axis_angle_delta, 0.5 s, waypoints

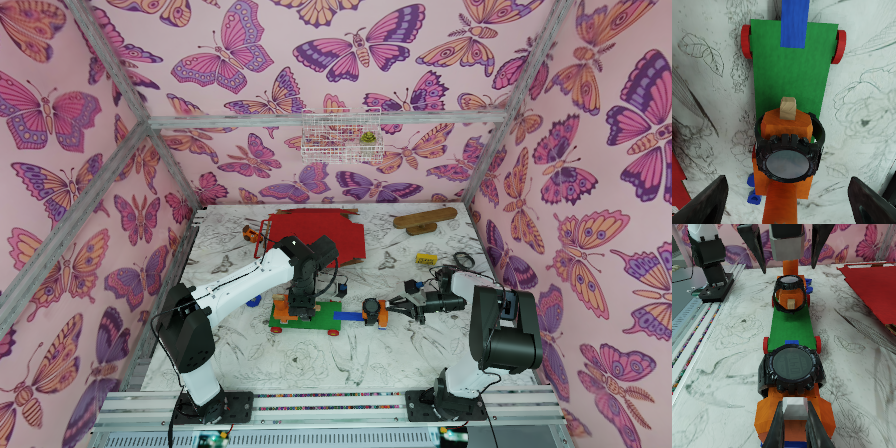R 230 -175 124, 5 95 -31, 100 -6 -1, 15. L 241 65 146, 5 4 -100, -100 3 -5, 85. Camera -107 -27 906, 63 0 -77, -1 -100 -1

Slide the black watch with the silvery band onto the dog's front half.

right position: 0.0 0.0 0.0; rotation: 0.64 -0.77 -0.08 0.1; gripper: 1.4
left position: 0.0 -0.3 0.3; rotation: -0.76 -0.64 -0.05 0.2; gripper: 8.6
